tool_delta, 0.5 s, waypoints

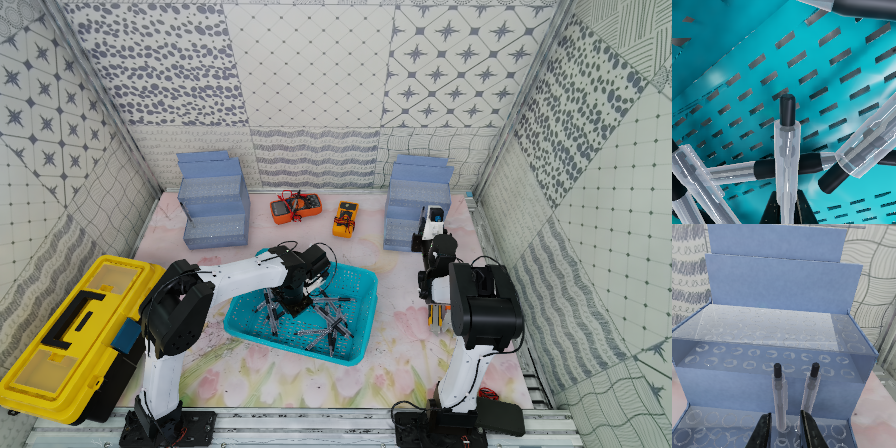R 268 746 615, 6 11 99, 100 -6 -5, 18. L -118 861 406, -10 99 11, 65 15 -75, 9. Camera 888, 0 78 63, 100 -1 0

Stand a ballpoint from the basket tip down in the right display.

R500500500500500500499 L501486410499500500491
